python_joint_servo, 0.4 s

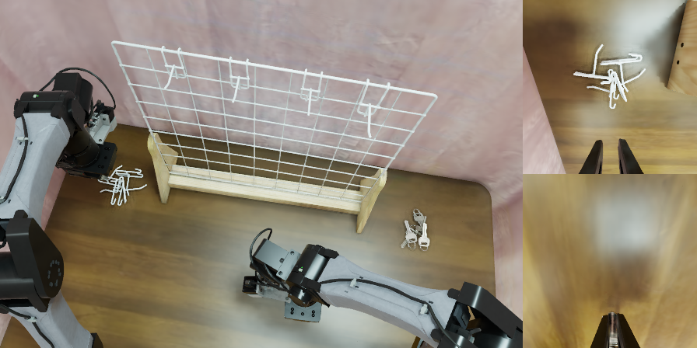R joints 59 93 56 -55 1 -24, 133 -89 47, -2 -3 -100, 99 -13 -1, 9. L joints 2 113 100 -77 1 12, 374 323 128, -1 1 -100, -17 -98 0, 16. Camera 16 2 947, 40 -1 -92, -1 -100 1
right.servo_j([1.023, 1.616, 0.984, -0.958, 0.016, -0.423])
right.gripper.move(0.009)
left.servo_j([0.031, 1.968, 1.743, -1.344, 0.010, 0.201])
left.gripper.move(0.016)

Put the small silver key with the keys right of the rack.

right.servo_j([0.613, 1.254, 0.665, -0.976, 0.012, -0.228])
right.gripper.move(0.005)
left.gripper.move(0.017)
